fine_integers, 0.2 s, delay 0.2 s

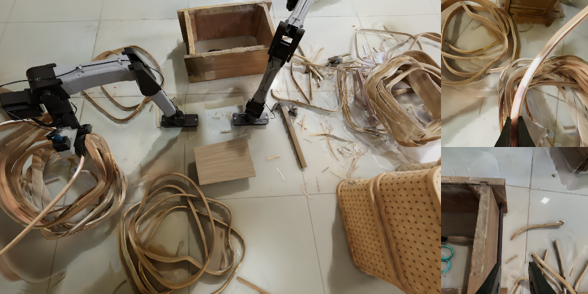R 470 -384 293, 65 5 -76, 13 -99 4, 31. L -257 454 328, -74 -5 -67, -31 91 27, 8. Camera -414 5 898, 28 -3 -96, -4 -100 2
46955,-38441,29338,-29310,-2142,-10980,3069,-25729,45365,32824,5094,-22536,-1540,786

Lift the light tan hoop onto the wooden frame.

46943,-38434,29365,-29310,-2144,-10985,3016,-9646,59302,29527,-5110,-24627,-3424,0
